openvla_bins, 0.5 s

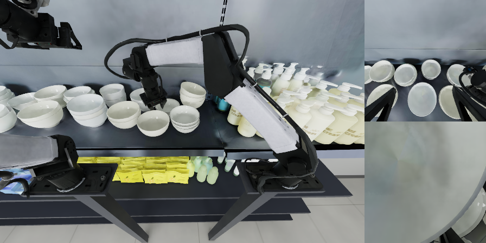R -115 -61 593, 3 55 84, 85 -46 26, 38. L -364 -229 386, -4 -11 99, 100 -1 4, 92. Camera 389, 2 -75 -66

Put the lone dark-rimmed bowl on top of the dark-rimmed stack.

126 129 127 126 125 127 0 128 128 128 128 128 128 255
